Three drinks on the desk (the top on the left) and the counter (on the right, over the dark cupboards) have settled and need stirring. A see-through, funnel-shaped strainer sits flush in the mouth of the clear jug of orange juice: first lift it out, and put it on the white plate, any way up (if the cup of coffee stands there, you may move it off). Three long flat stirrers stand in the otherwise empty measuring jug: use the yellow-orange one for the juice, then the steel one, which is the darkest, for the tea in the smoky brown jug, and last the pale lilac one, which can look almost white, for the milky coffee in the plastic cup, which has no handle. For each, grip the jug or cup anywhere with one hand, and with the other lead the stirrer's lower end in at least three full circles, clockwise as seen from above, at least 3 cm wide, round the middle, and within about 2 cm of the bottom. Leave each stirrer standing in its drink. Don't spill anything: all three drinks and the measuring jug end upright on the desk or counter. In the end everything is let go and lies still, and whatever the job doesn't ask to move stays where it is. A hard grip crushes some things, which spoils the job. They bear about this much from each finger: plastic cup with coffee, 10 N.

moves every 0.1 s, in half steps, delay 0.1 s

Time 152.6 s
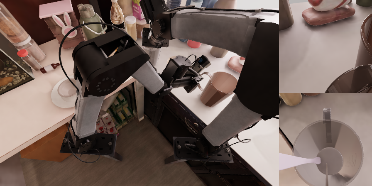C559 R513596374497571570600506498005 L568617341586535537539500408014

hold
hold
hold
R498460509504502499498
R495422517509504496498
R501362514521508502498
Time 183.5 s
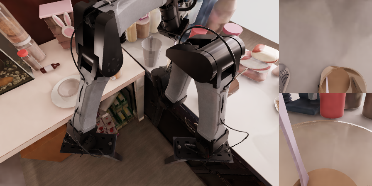C559 R542626362548518586588499452078 L539593373538589526578485439002

L504500497
L504500497
hold
hold
hold
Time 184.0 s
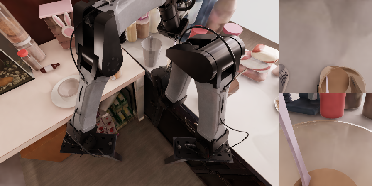C559 R542626362548518586588499452078 L539593373539589525577484438002

hold
hold
R500498498500502500514 L500496498500500500526
R501496496500502500514 L500492498502500500526
R502488479502504502507 L492476491504500497517
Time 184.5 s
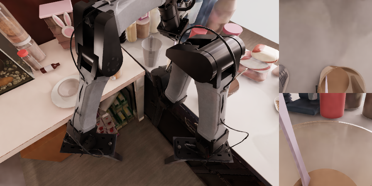C559 R542627362548518586588499452088 L539593373539589525576484437018

R503480463505506503500 L487460484
R496472450507506503500 L480446482507500495500
R493468446507508505500 L475432478511500492500
R489468447509508506500 L473416477514500487500
R487466447512508510500 L473408479516500487500
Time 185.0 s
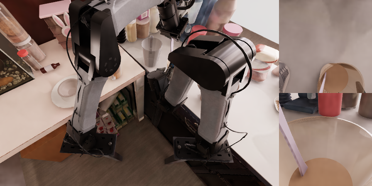C559 R540624355548519586587499451091 L538590372540588526576485436027

R484466452512506510500 L474406481514500489500
R481464457515506511500 L476406484512500489500
R480466463515506511500 L479422486507498493500
R478466470513504512500 L482426489507498493500
R482480481507502507500 L484454489504498497500
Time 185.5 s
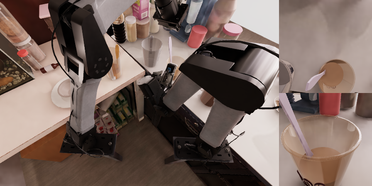C559 R535621347548519586587499451091 L535578370544585530575484436027

R489494488500500500500 L488480490500498500500
R496500493 L488488492
R497496496 L491486496
R496492499 L491486496
R498492498 L493486497
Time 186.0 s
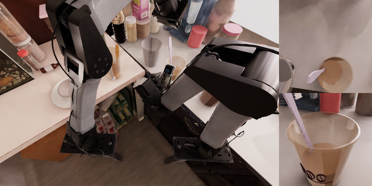C559 R534621345548520585587498451091 L534576369544585530575484436027

R498494498 L493488497
R498494498 L493486497
R498494498 L493486497
R500494498 L494486499
R500494498 L496488499
R502496500 L495488497
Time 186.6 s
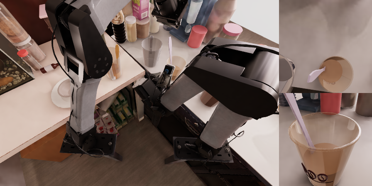C559 R533621345548519586587498451091 L533576369543585530575484436027

R500494500 L497488496
R500496500 L497490496
L497490496
L498492498
hold
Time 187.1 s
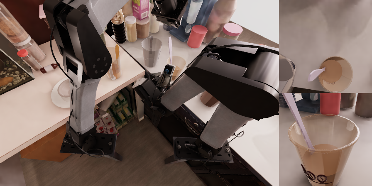C559 R533620345548519586587498451091 L533574369544584531575484436027

hold
L500504500
L500504500
L500504500
hold
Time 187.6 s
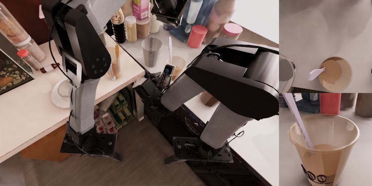C559 R533620345548519586587498451091 L533574369544584531575484436027

hold
L500504500
hold
hold
hold
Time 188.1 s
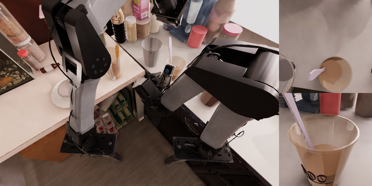C559 R533620345548519586587498451091 L533574369544584531575484436027

hold
hold
hold
hold
hold
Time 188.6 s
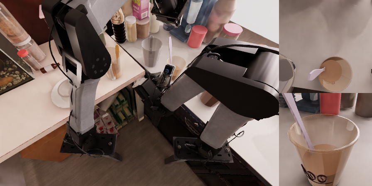C559 R533620345548519586587498451091 L533574369544584531575484436027

done
